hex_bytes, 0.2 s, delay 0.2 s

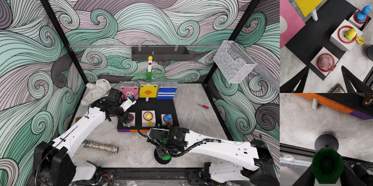R 130 668 165, 1 99 11, 96 -4 29, 51. L -75 626 362, 41 85 34, 65 -1 -76, 80. Camera 792, 0 76 65, 100 0 0

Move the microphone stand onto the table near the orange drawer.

7F8800857800800800E7B8008008008008008002C1
